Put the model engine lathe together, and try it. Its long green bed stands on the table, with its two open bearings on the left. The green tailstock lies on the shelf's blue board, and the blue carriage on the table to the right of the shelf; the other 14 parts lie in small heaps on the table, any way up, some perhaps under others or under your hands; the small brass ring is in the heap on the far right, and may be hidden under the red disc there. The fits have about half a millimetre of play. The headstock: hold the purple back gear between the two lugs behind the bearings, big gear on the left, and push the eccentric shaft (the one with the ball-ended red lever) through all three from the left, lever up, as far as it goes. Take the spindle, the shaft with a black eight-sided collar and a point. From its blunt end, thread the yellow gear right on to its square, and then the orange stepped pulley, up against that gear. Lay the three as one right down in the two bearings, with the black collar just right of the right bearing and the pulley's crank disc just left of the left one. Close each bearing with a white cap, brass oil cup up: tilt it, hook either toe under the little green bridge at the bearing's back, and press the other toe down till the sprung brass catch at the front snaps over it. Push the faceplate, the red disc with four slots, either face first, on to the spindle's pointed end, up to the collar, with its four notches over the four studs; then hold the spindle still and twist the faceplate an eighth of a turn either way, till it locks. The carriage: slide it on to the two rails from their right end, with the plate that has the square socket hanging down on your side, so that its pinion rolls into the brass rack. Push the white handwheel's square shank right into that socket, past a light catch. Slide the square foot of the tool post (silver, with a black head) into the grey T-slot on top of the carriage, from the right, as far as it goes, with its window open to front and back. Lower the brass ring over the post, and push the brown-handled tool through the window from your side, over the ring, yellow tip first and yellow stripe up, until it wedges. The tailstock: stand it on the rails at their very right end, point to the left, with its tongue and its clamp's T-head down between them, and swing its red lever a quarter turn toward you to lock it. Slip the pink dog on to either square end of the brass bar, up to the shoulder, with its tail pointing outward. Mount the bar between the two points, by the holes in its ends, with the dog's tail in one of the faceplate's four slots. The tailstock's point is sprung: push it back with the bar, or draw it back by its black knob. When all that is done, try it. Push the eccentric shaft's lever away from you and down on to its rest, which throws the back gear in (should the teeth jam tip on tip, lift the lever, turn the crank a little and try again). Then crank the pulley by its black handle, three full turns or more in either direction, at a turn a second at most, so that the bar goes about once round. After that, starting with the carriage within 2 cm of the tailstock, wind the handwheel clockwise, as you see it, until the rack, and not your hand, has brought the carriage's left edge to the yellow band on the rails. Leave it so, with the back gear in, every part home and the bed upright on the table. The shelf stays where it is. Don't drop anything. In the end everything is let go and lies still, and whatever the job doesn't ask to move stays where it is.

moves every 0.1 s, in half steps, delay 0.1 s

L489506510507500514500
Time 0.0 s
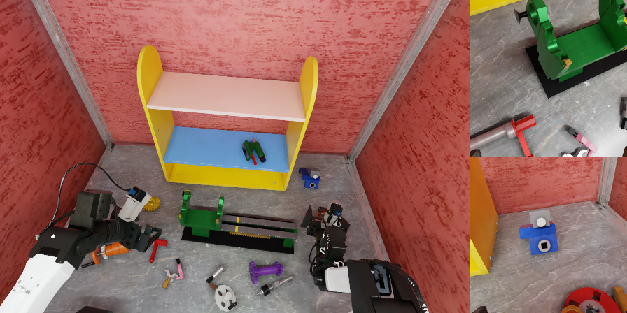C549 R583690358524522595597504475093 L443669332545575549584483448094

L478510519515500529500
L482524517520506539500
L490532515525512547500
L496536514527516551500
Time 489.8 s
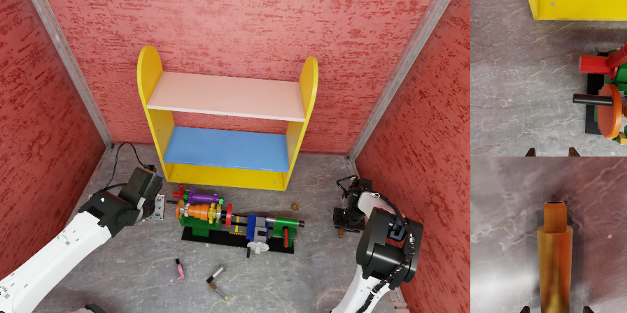C549 R607718353505599509598497478036 L442667348497582558600504499022

R501508506
R500508504
R501506503
R501504503
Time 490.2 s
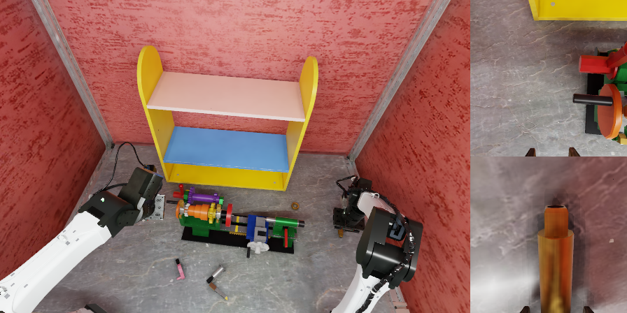C549 R607719354505599510598497479036 L442667348497582558600504499022

hold
R500500500500500500464
R500500500500500500464
R500500500498500499484
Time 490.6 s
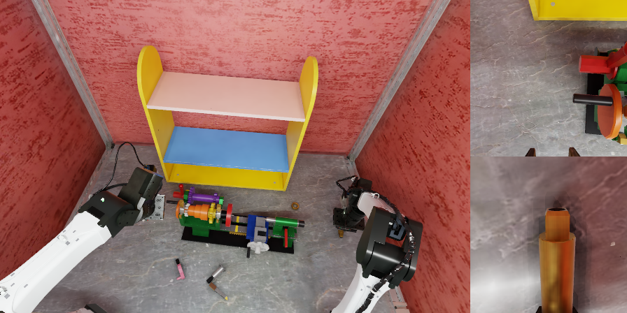C549 R607719354505599510598497479017 L442667348497582558600504499022

R500500500498500499484
R500500500500500500484
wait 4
R493492488493500503490 L517488514508516498500
R487486475488500504490 L534478529514530497500
R484462478490504508490 L544468550525542495500
R482438484492508512490 L546460565531546492500
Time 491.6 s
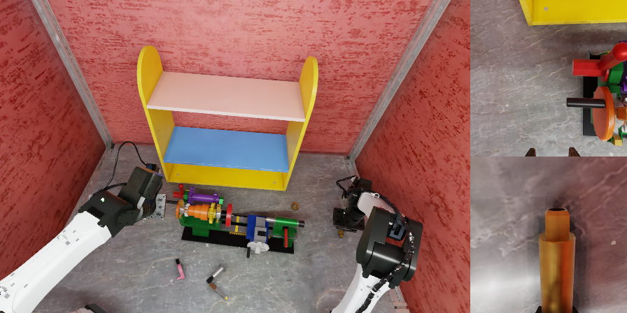C549 R607719353504600508598498479018 L445665350503579561599504490022

R459422493498512518490 L545460571533546493500
R441412510507518523490 L548464569533544493500
R435414516509518523490 L549472560529540495500
R425408521514516523490 L550474556527536496500
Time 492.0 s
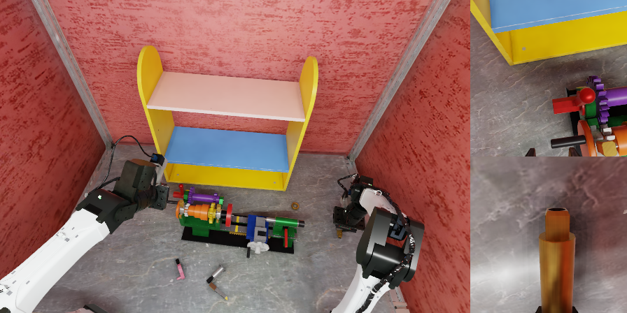C549 R602714351496600504596505474018 L449660359516571568597503475022

R418404528515514524490 L548472555527534496500
R413400532517514525490 L548468555529534495500
R433414526516512520490 L537470543525528495500
R433414523516510520490 L539462539527528496500
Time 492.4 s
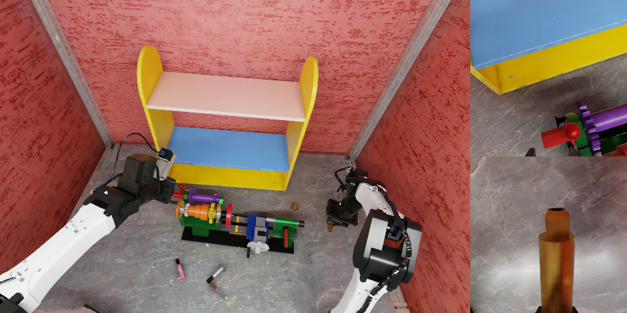C549 R591706355485599508593517468018 L455659366528564572592505460022

R429412518518510521490 L542460541528528497500
R418402524518508524490 L547458545531530496500
R433410523519506519490 L540462538527524496500
R431406522520506520490 L541452536529526495500
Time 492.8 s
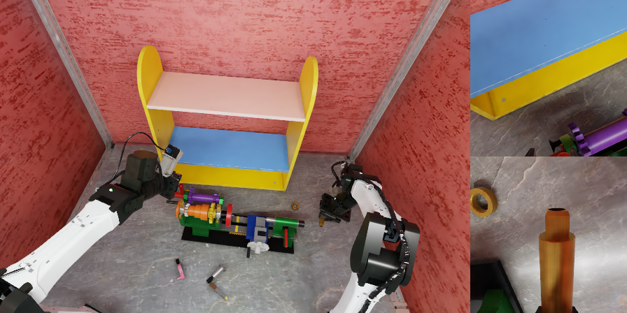C549 R583701356477597510590525465018 L460658370535559573587508452022

R427406517518506524490 L543446537532528494500
R416398515519506526490 L548442540535530494500
R430408517518504521490 L541444533530524493500
R429406514516502522490 L543438530533526493510
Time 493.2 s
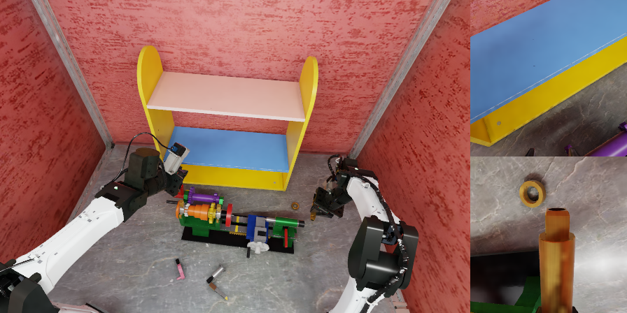C549 R572693358468594515586535464018 L465656374544553573581512443022

R426404512517502525490 L545432529535528494510
R415396510518502528490 L552430531539532494506
R429404507518502524490 L542440527534526496500
R427400506518500524490 L543440523535526494500
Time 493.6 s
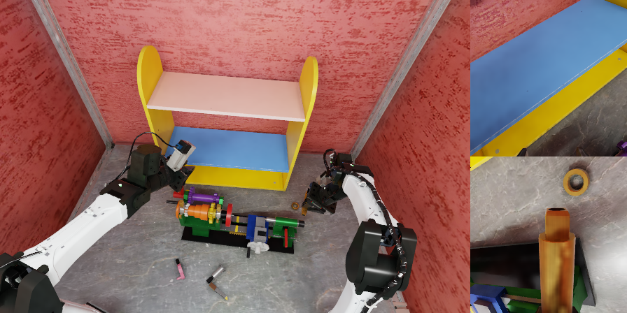C549 R563686359459590517582544464018 L470653377552545573575517436032

R423398505517500525490 L545438522537528495500
R413392506517500530490 L551434524539530494500
R427402503517500525490 L543438518535526494500
R427400498516498527490 L544438514537526495500
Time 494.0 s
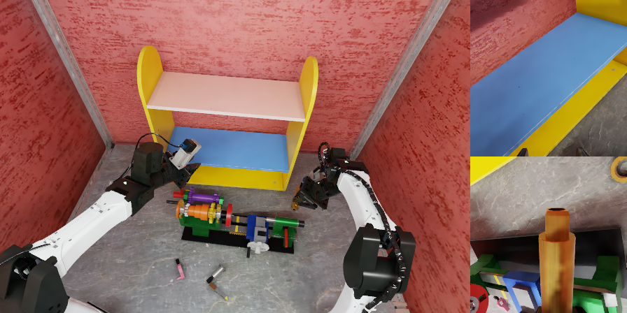C549 R555680360453586518578551464018 L474651379558539571569523431032

R426396497515498529490 L545436512539528494500
R414388497516496531490 L549434512541530495500
R427398496516496527490 L540440512535526494500
R425396490514496530490 L539440506537526495500
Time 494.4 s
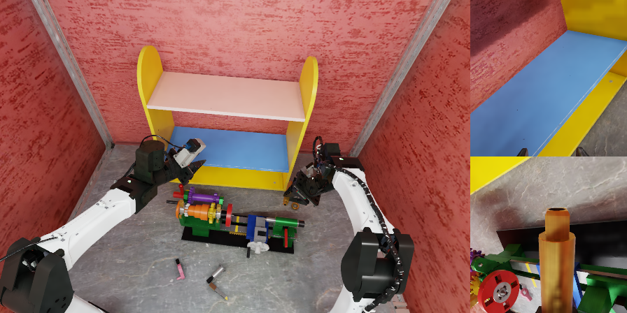C549 R544673360443580519573560466018 L479648381566531568561531427032

R425392487513496532490 L540438504539526494500
R414382485513494535490 L546438503543530496500
R426394486514494530490 L538444503535524497500
R428388482513494532490 L539444499538526496500
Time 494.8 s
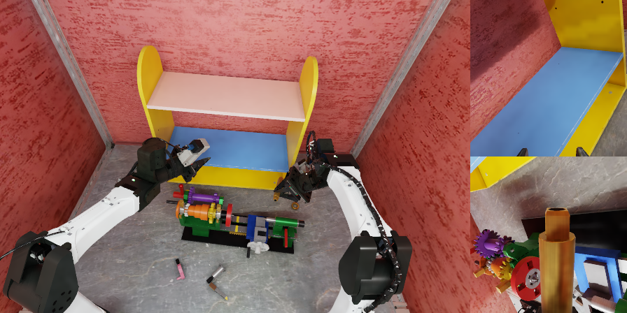C549 R536667360436575518567566465018 L483645382571525565555538426032

R426384481513494535490 L538442496540526497500
R418376480514492537490 L544442495543530496500
R431388482514492533490 L537448495535524497500
R431384482519490529490 L540448490541528495500
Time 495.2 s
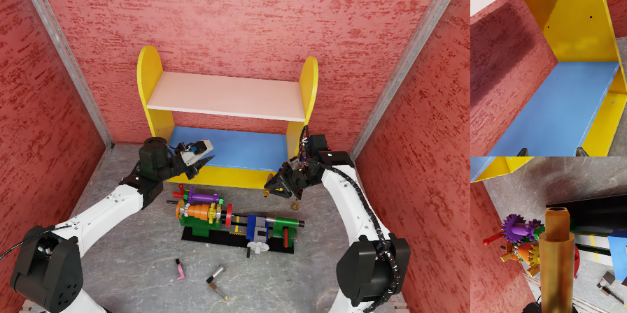C549 R526659358427566515559573465018 L487643383578517560547547426032

R429380481523486527490 L543446485545530496500
R432384480527486524490 L543448485543530496500
R447398483525488521490 L545450479547532497500
R471420486520492517490 L547448475554536497500
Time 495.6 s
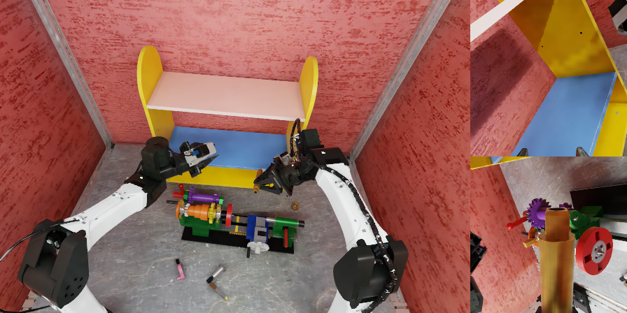C549 R518652357422561514555577469018 L491641382584510554540557428032

R485428490519496515490 L547452468559538497500
R487430491520496513490 L546456465560540498500
R487432491520496513490 L541460458563540498500
R487432491520494513490 L538462456565540499500
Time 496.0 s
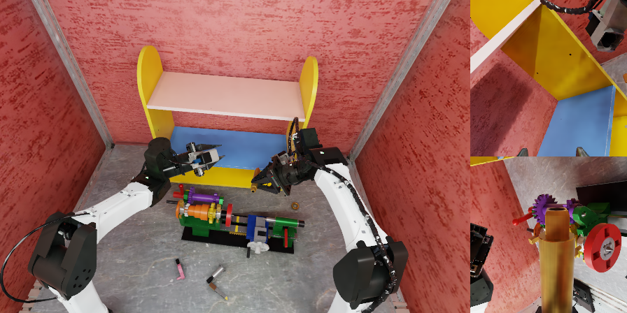C549 R517651357421560514554578469018 L496639379591500541529572436032

R489438491520494510490 L533468452566540497500
R491454492516496508490 L531476451565540499500
R493480496507498504490 L531482448564538496500
R496500500 L532486447564536496500
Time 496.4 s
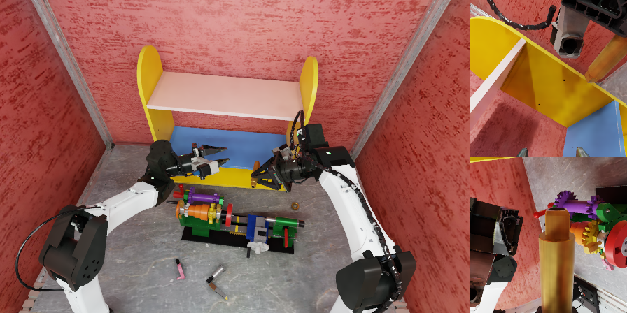C549 R516641355418554518550584478018 L500638375597492525519586452032

R498514503 L536492444564534493500
R500516504 L538496444561532494500
R500516504 L531492456549524494500
R500516504 L527494465537520495500
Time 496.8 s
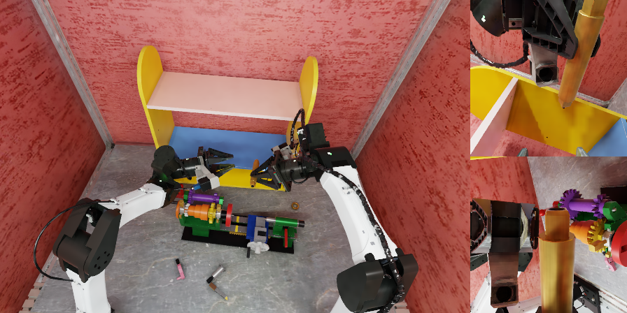C549 R516641355418554518550584478018 L505640369599487509515594469032

R501516506 L524496473524514496500
R501516506 L526502478518512497500
R501514506 L525510483513512499500
R501510503 L523512486508510498500
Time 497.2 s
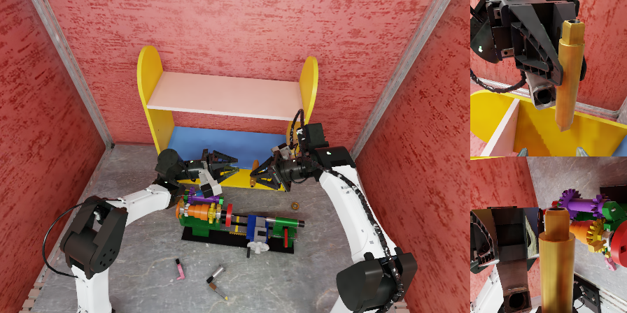C549 R516642356418554517550584477018 L508640365599485502515596479032

R502506501 L521510490507508500500
R503504499 L519508489507508500500
L522508488507508500500
L518508490506508499500
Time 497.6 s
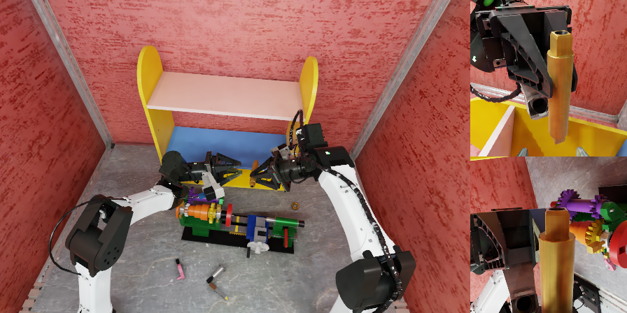C549 R516642356418554517550583477018 L510642364599485499515597480032

L514506493504506500500
L509502494503506499500
L508498495503504499500
L509498494
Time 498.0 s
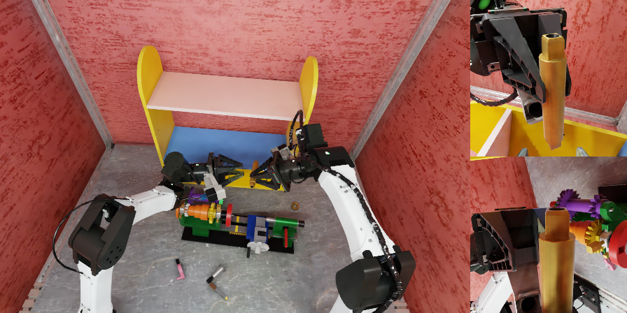C549 R516643356418554517550583476018 L511643364599485498515597481032

L508500495
L506500494
L504502498
hold
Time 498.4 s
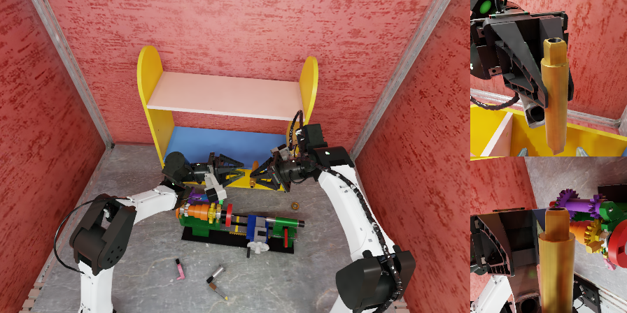C549 R516643356418554517550583476018 L512643363599484497515597482032

hold
hold
hold
L514500500499502502500
L526500500
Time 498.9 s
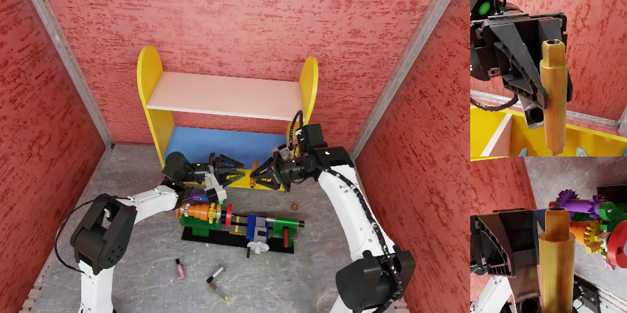C549 R516643356418555517550583476018 L512642363599484496515597482032

L525502502497504501500
L525506502
L522508507493498503500
L517504506493498503500
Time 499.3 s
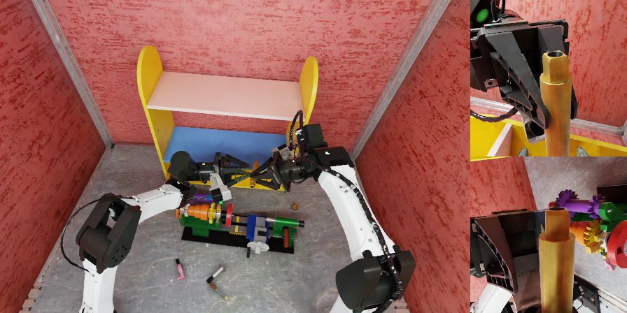C549 R516643356418555517550583476018 L516642362598484493514597482032

L517500506496496502500
L518502509496494502500
L519506512496494502500
L517506514494494501500
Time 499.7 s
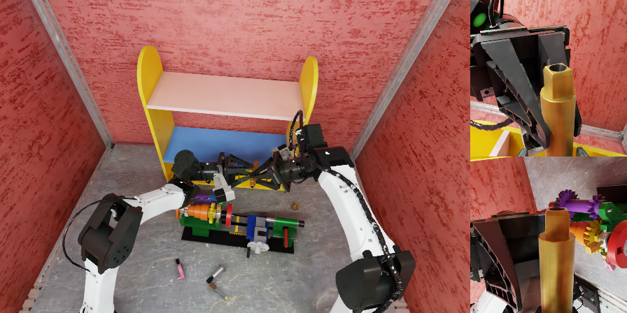C549 R516643356418555517550583476018 L519641361598484491514597482032

L515506514494492501500
L513506513496492502500
L509504513497492501500
L506504513497494501500
